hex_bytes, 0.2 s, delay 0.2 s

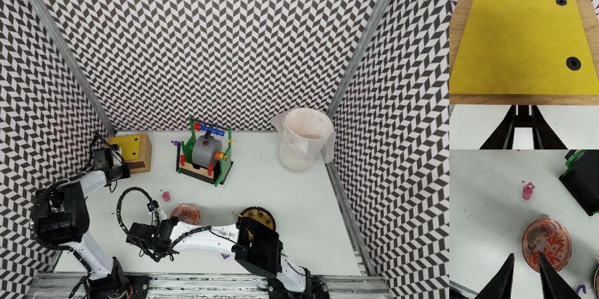R -205 788 287, -14 80 58, 86 -20 47, 37. L -466 824 556, -10 76 64, 99 0 16, 24. Camera 887, -1 78 63, 100 1 0

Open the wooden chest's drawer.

8008008008008008009CE7007F172C7FF7F87FFFFF
